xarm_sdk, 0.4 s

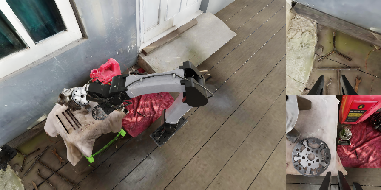R 247 -126 361, 46 0 -89, 5 -100 2, 13. L 449 407 181, 45 17 -88, 34 -94 -1, 29. Camera -120 -17 1014, 39 -34 -85, -66 -75 -1
right.set_servo_cartesian([247.0, -126.2, 361.4, 178.8, -27.2, 3.1])
right.set_gripper_position(117)
left.set_servo_cartesian([448.6, 407.5, 180.6, -179.6, -28.7, 20.0])
left.set_gripper_position(272)

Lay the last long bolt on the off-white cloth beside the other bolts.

right.set_servo_cartesian([251.5, -174.1, 361.0, 180.2, -27.9, 5.0])
right.set_gripper_position(107)
left.set_servo_cartesian([448.6, 407.5, 180.6, -179.5, -28.8, 20.0])
left.set_gripper_position(277)
